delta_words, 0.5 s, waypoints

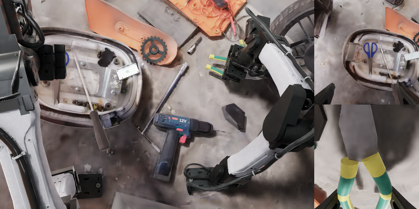R 435 844 339, 3 100 9, -28 9 -96, 68. L -134 576 221, -4 88 48, 100 1 7, 92. Camera 884, 21 95 22, 98 -21 0

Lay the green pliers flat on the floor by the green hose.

R right 1 down 24 near 19 tipnear 5 cw 1 close 42 L right 0
